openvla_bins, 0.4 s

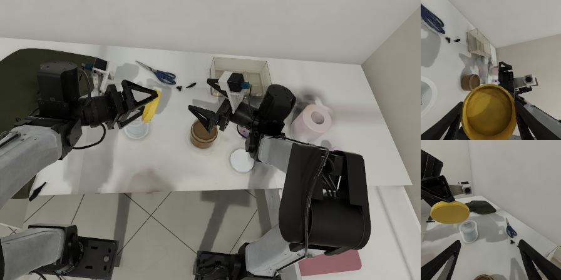R -20 -112 642, -88 -44 16, 46 -77 44, 95. L -150 -88 600, 78 -22 59, 51 -31 -80, 80. Camera 699, 18 -44 -88

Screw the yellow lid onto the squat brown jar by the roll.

117 122 134 146 117 120 255 138 109 138 120 154 127 207
